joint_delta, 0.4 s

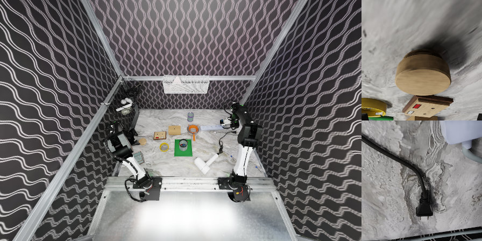R joints -8 128 117 -76 11 -88, 435 -403 96, 1 -21 -98, 98 -19 5, 44. L joints 35 109 82 -68 25 -79, 313 434 85, 17 -38 -91, 91 42 0, 92. Camera -126 58 887, 63 1 -78, 1 -100 -1

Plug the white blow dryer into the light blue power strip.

R478534542480508447501 L500500500500500500501
